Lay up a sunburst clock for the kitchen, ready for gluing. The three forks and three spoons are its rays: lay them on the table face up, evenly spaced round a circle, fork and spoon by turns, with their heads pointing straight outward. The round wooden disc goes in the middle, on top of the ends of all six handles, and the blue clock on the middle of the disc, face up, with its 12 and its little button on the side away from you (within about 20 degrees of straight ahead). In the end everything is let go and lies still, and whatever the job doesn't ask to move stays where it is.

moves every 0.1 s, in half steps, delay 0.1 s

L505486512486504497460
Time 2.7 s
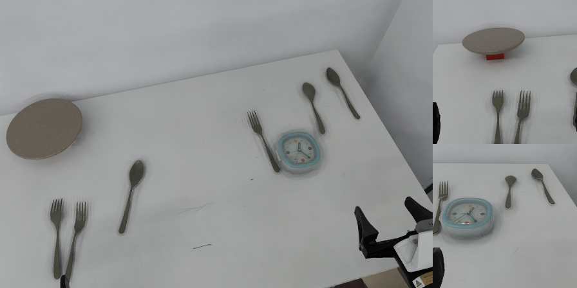C558 R575658316484527595598496518089 L428652281478519596598504522089

L511472523470508495460
L517454539463510493460
L518440552463510493472
L519450564463510493486
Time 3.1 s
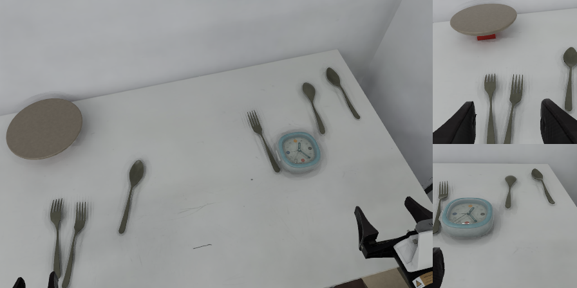C558 R575658316484527595598496518089 L430650285484540590599505516031

L521460573463510493500
L522474580463510493500
L523482584462510495500
L518484562476508496500
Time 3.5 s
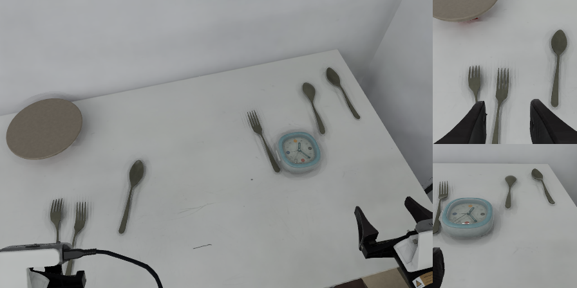C558 R575658316484527595598496518089 L433647297490561578600505508028

L520492561478508497500
L523500565474508496500
L522498561478508497500
L524504560478508497500
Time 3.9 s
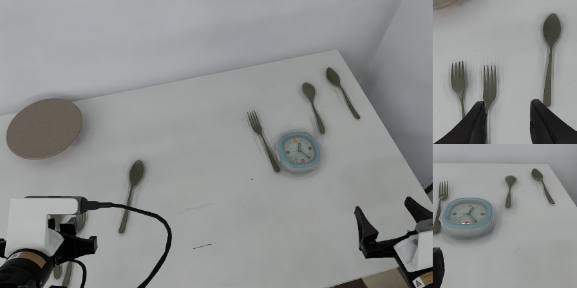C558 R575658316484527595598496518089 L437651309495575566600505502028

L528512563476508496500
L528514561476508496500
L531520557476508496500
L532524555476508496500
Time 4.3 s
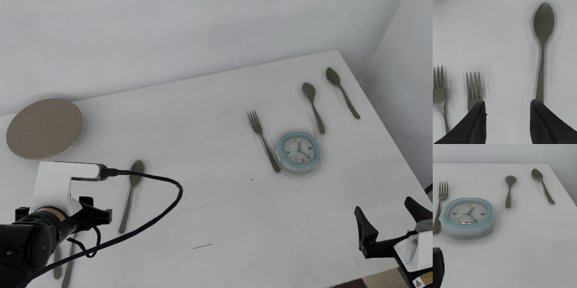C558 R575658316484527595598496518089 L440658319498584555600504497028

L532526553476508496500
L534530547478508497500
L535532544478508497500
L534528537480506497500
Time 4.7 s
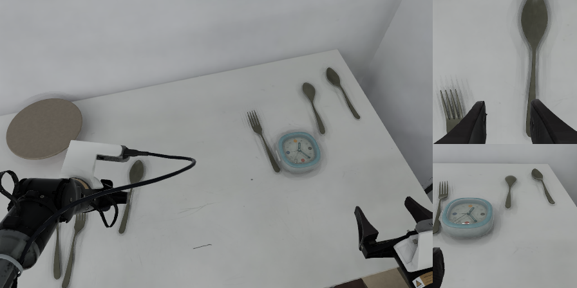C558 R575658316484527595598496518089 L445670329501592539600503491028

L525508523486504497500
L523498514490504498500
L520492509490502498500
L520492509490502498500
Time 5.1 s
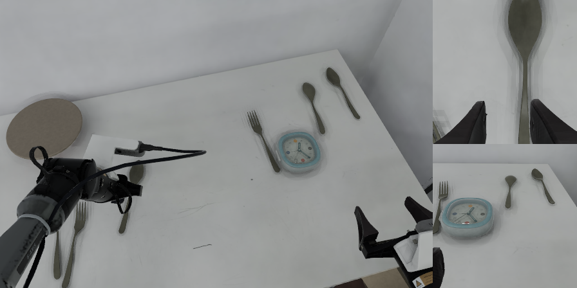C558 R575658316484527595598496518089 L448677333501595532599502489028

L517488504493502496500
L516480502495502497500
L515474499
L515470499497500497500
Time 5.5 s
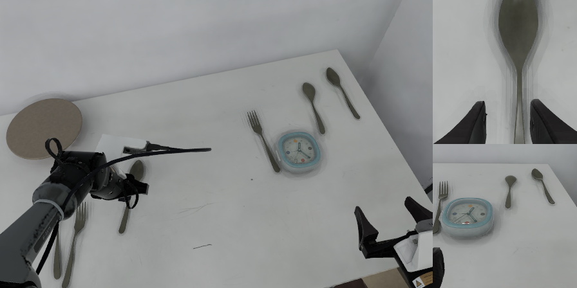C558 R575658316484527595598496518089 L450682335502596528599502487028

L513470499
L513470499497500497500
L513468499
L511462497
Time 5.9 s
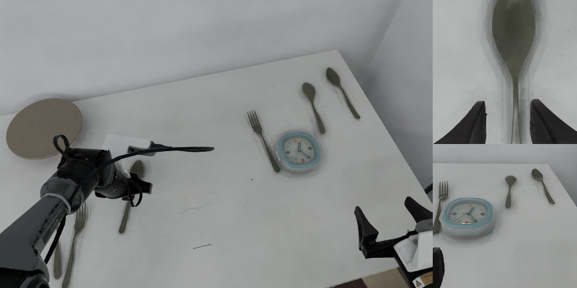C558 R575658316484527595598496518089 L451685336502597525599502486028

L508456492
L506454491
L506452491
L506452491
L506452491
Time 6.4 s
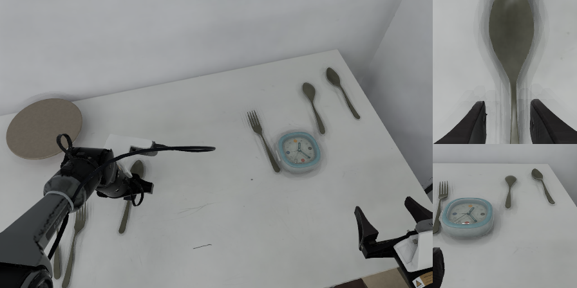C558 R575658316484527595598496518089 L451685336502597525599501486028

L506458493
L505470495
L503486497
L500494498
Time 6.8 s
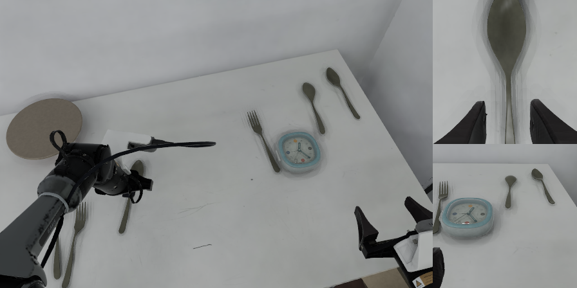C558 R575658316484527595598496518089 L452680335503597525599501486028

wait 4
L500506502
L501512502
L501518504
L502522507
L502526507
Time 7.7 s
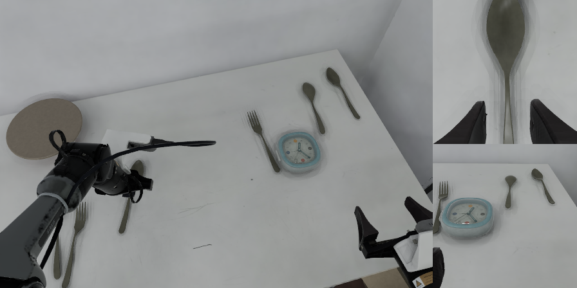C558 R575658316484527595598496518089 L452680336503597525599500487028

L503530505
L503530505
L501530504
L501530504
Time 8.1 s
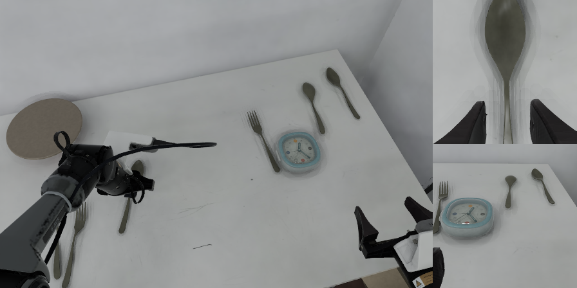C558 R575658316484527595598496518089 L452683337503597526599500487028

L501530504
L501530502
L502530500
L502530499
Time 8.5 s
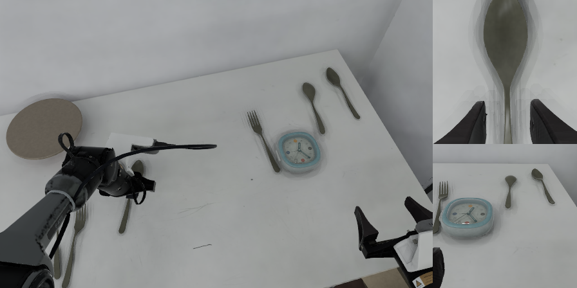C558 R575658316484527595598497518089 L452686337503597526599500487028

L500528498
L500528498
L500528500
L500530500
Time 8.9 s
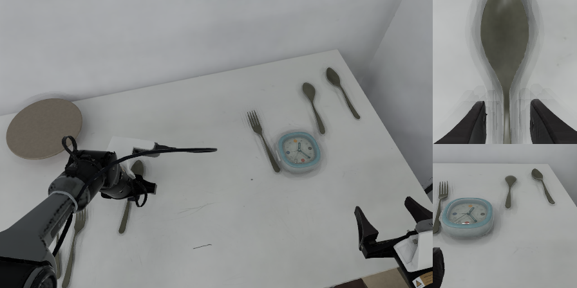C558 R575658316484527595598497518089 L452689337503597526599500487028

L500530498
L500530498
L500528498
L500528498
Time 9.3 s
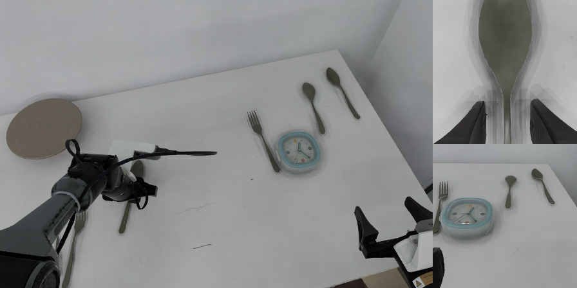C558 R575658316484527595598497518089 L452691337503597526599500487028

L500528498
L500530498
L500500500500500500500
L500500500
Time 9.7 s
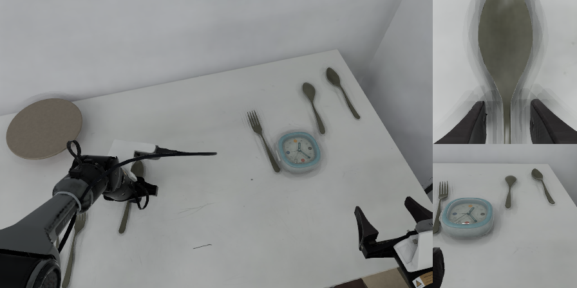C558 R575658316484527595598497518089 L452691338503596527599500488028

L500504498
L500504498
L500506498500500500472
L500506498500500500472
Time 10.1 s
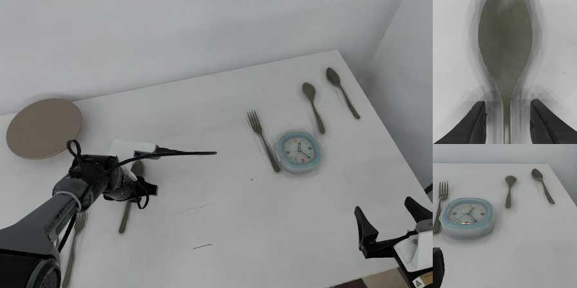C558 R575658316484527595598497518089 L452691338503596527599500488013

L500506500500500500487
L500506498
L500504498
L500506498
L500484500
L500464500
L499442498
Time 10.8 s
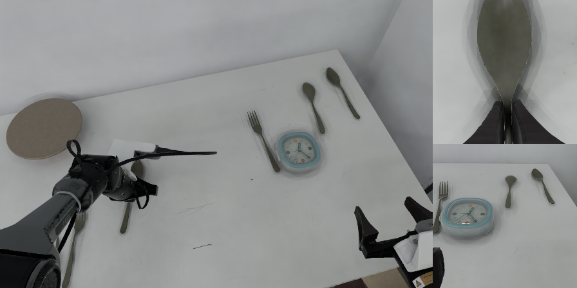C558 R575658316484527595598497518089 L452690337503597526599500488004

L500420500
L499434504
L497460503
L496480501
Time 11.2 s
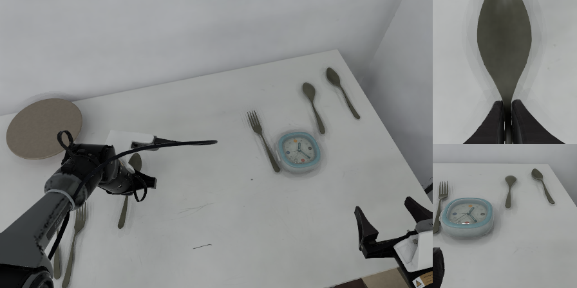C558 R575658316484527595598497518089 L453682338504596526599499488004

L496486501
L496486501
L496486501
L497488503
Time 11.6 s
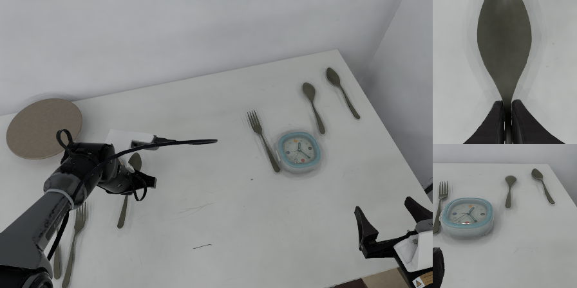C558 R575658316484527595598497518089 L453682338504596526599499488004

L497492503
L498496501
hold
hold
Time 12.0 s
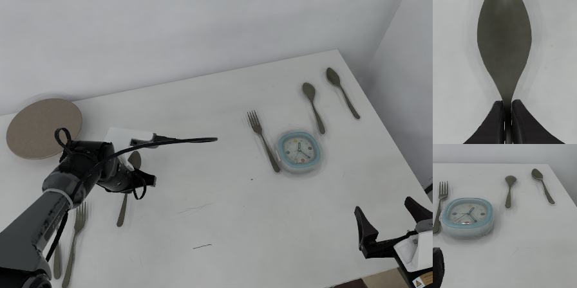C558 R575658316484527595598497518089 L453681338504596527599499488004

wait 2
R492474508486498499460 L507494514498486500497
R486446515470496497460 L511488530497472497497
R486444515476496496460 L510492525497474497497
R481432528479496495473 L513500524494472499497
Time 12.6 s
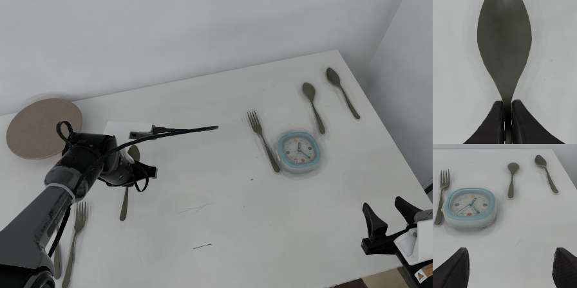C558 R574654317483539591598498519042 L454678342502596527600498499004

R476436537471494493486 L512504526492468498497
R479444534477496494500 L509504521494472499497
R475446543477496494500 L509502523496470499497
R470454554473498493500 L508502525496468501497
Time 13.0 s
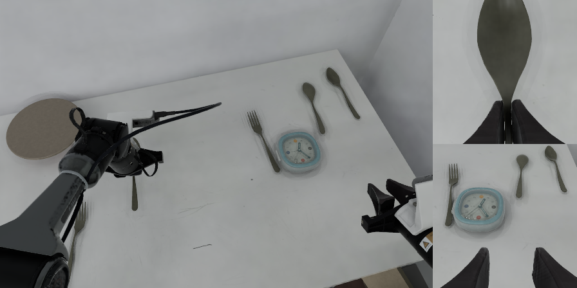C558 R570647322481553583597498523028 L456678346498597525599498515004

R475456551475498492500 L509502523496472501497
R473462559478500490500 L507504520498472501497
R470470565474498489500 L507504520498470501497
R468474562476498490500 L505504520498470501497
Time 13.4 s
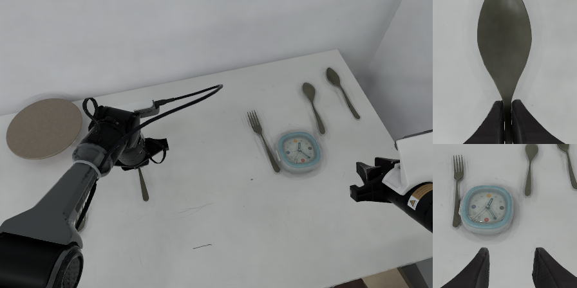C558 R564643332482567572597499525028 L458678351494597523595498532004

R466480564478498488500 L505506520499470504497
R459490564476498490500 L505508520499470504497
R459494564476500490500 L505508522499472504497
R462500563478500488500 L502520515499478504497
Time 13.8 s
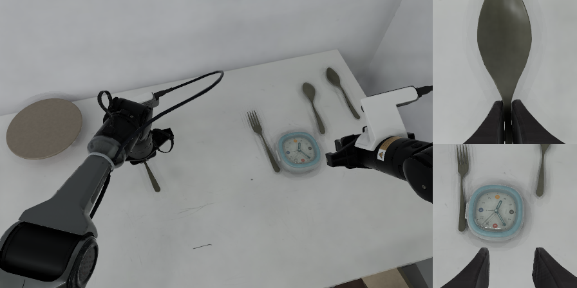C558 R556644345486580558596498527028 L460680355490597522587498549004

R462506561479500486500 L500530510499482504497
R463508557479500486500 L496536507501486504497
R464512553481500485500 L496532507501492504497
R465514549481500485500 L496524507
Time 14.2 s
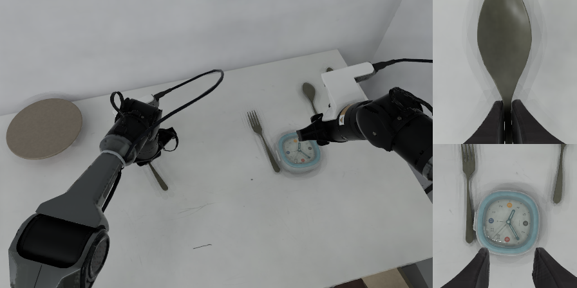C558 R547651355491589546596495529028 L460686356487597520583500556004

R468516546483500485500 L495520503
R470520540483500485500 L496516501
R471522534485502486500 L496516501
R474518531485502486500 L496514501
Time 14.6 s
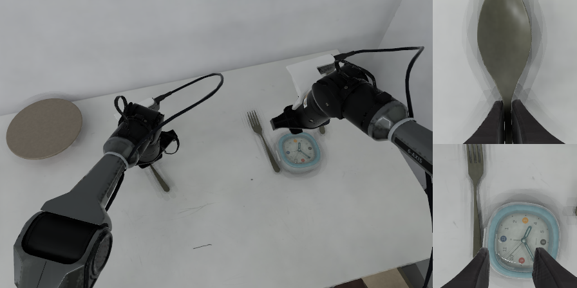C558 R540660363496593536595493530028 L460689356487597520583499556004

R475520527485502484500 L494514499
R478520523485502484500 L494512499
R479520519487502485500 L494512499
R482520514487502485500 L496508499
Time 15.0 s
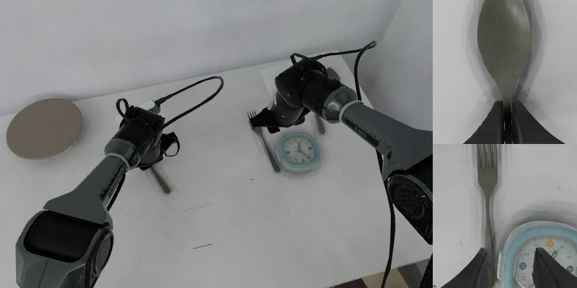C558 R532675369503597524594490531028 L460691356487597520583499556004

R485520513488502483500 L496504499
R485516509488502483500 L494502499
R498488501493502486500 L494502499501502504524
R511458497498502491500 L494502499501502504524
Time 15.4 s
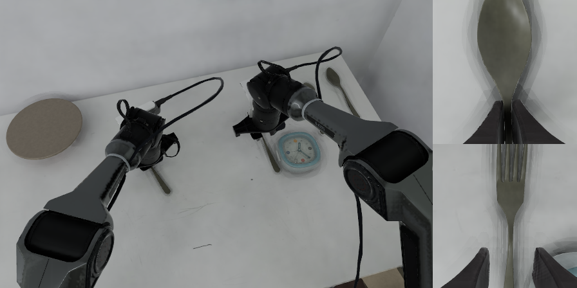C558 R527687372509598516593486533028 L460691356486597521583500556019

R518438494503502495500 L496502499501502502516
R520430495505502495500
R520432493503502495500
R522432493503502495500
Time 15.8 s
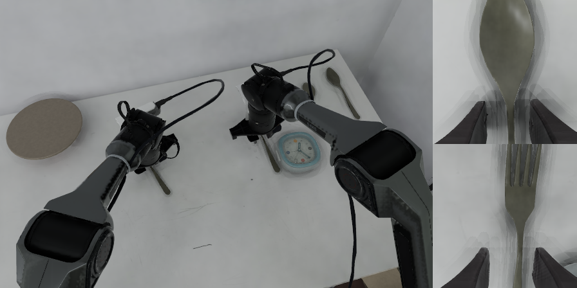C558 R527687372509598517593486533028 L460691356486597521583500555027

R518436492
R514448493 L499478498
R509470496 L499458498
R507488498 L499460498
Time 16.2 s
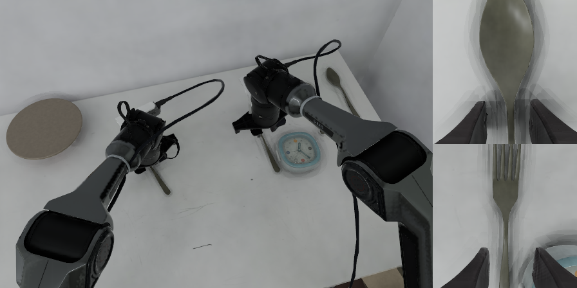C558 R529679371511598518593484532028 L460690357486597522583500555027

R502498499 L500454500
L500452500
L500454498
L500456498
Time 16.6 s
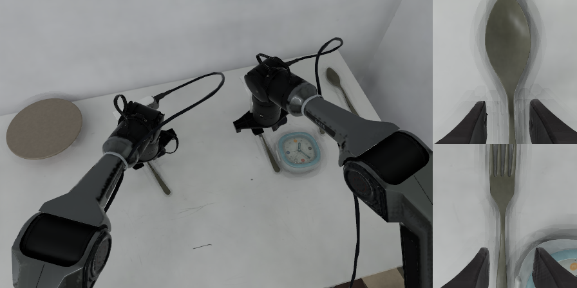C558 R529679371511598518593484532028 L459684357485596522583501555027

L502462499
L503468497
L503470497
L503470497
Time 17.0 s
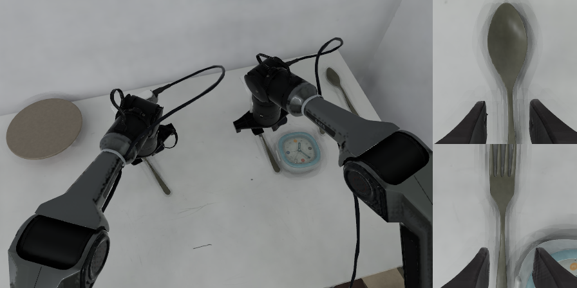C558 R529679371511598518593484532028 L459680356485597521583501555027

L502468499
L502472499
L502480499
L502484499
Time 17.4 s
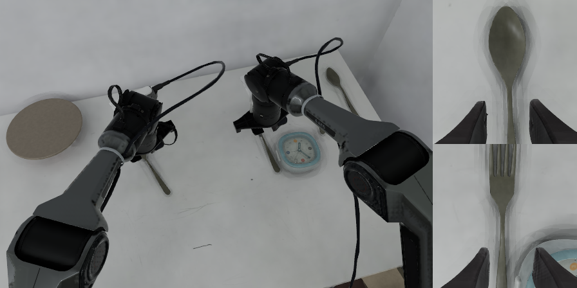C558 R529679371511598518593484532028 L459678357485596522583501555027

L502486499
L502486499
L502488499
L502490499
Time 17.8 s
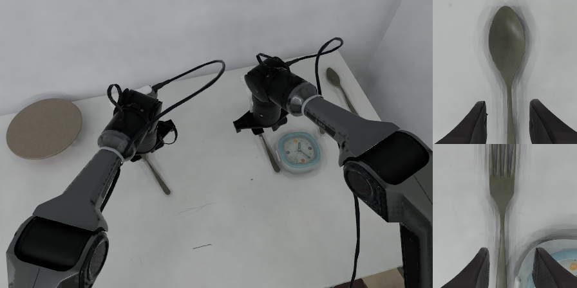C558 R529679371511598518593484532028 L459678356485597521584501555027

L502494500
hold
hold
hold
